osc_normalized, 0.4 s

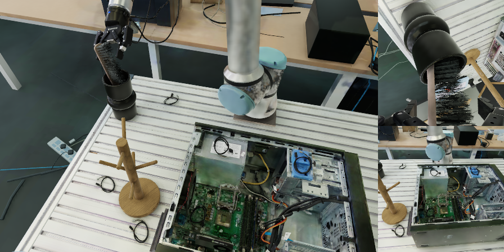R 131 -503 232, 85 5 -52, 16 92 35, 88. Camera 752 -74 742, -62 -16 -77, -25 97 0

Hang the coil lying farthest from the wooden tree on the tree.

[-0.155, 0.286, -0.212, 0.056, 0.397, -0.138, -1.00]
